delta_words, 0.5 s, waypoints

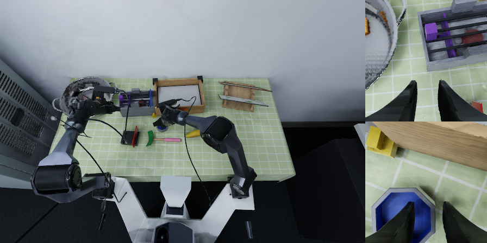R -69 911 467, -12 95 30, 93 0 36, 26. L -319 755 468, 7 83 56, 99 0 -12, 20. Camera 938, 2 89 46, 100 -2 0

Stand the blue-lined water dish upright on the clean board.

R right 3 down 7 near 2 tipnear 1 tipright 1 open 1 L right 0 tipnear 1 open 1
